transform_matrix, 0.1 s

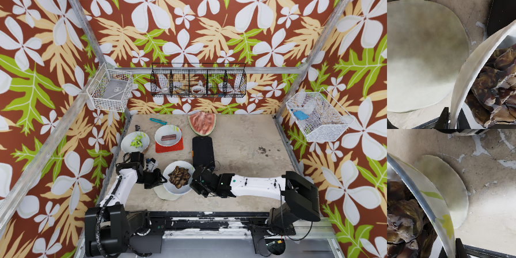R 170 77 99, 28 55 -79, -40 -68 -62, 6. L 192 219 101, 14 -61 -78, 16 -76 63, 5. Camera -115 66 904, 63 0 -78, 0 -100 -1
right matrix: 0.871 -0.400 0.284 0.170 -0.490 -0.679 0.547 0.077 -0.026 -0.616 -0.788 0.099; gripper: 0.006
left matrix: 0.977 0.161 0.137 0.192 0.211 -0.760 -0.615 0.219 0.005 0.630 -0.777 0.101; gripper: 0.005

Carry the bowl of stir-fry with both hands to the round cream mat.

right matrix: 0.858 -0.373 0.352 0.182 -0.512 -0.676 0.531 0.106 0.040 -0.636 -0.771 0.101; gripper: 0.000
left matrix: 0.990 0.041 0.133 0.197 0.114 -0.780 -0.615 0.248 0.078 0.624 -0.777 0.101; gripper: 0.000
